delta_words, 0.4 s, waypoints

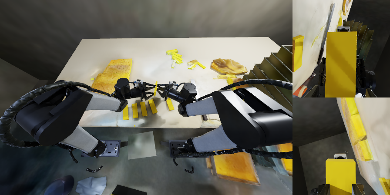R 67 438 299, -82 12 56, -5 96 -28, 28. L 41 425 268, 96 12 24, 5 -96 28, 58. Camera 571, -1 89 46, 100 1 0

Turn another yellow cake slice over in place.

R right 6 down 22 near 16 tipnear 1 ccw 5 tipright 14 close 7 L left 89 up 1 away 13 tipaway 1 ccw 8 open 1
